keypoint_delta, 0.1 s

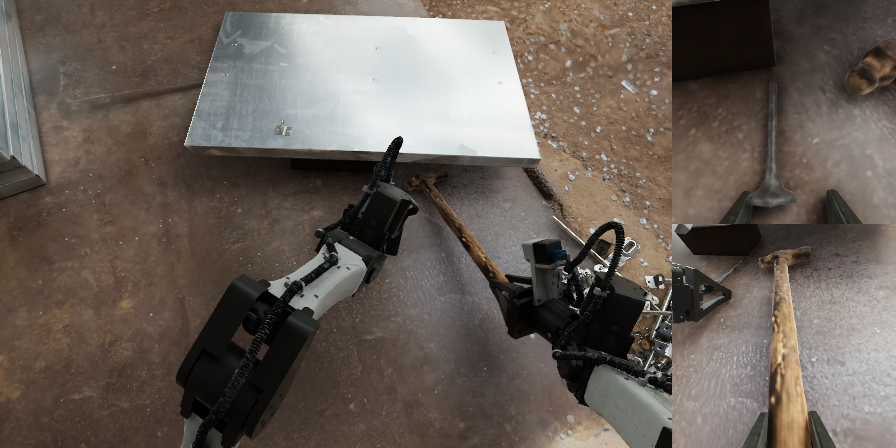R 271 748 264, -39 57 72, 92 22 33, 26. L 72 800 407, 14 73 67, 98 0 -22, 47. Camera 813, 0 90 44, 100 0 0

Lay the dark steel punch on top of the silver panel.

R499500500522505507474493490 L497499507491498505504498500
